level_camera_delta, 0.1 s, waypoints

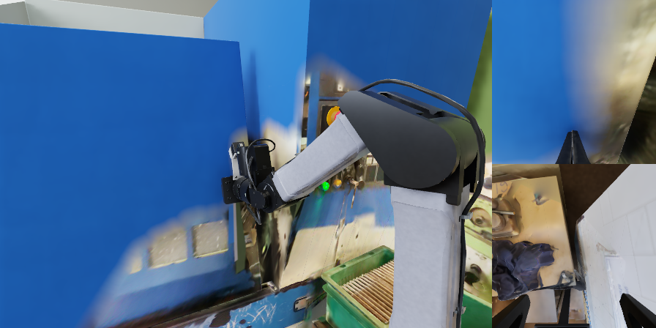R 646 123 -388, 47 88 10, 24 -2 -97, 92. L -33 248 628, -31 27 91, 94 -3 33, 0. Camera 450, 0 28 96, 100 0 0

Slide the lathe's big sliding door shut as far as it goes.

R500500500 L498496505503495504500
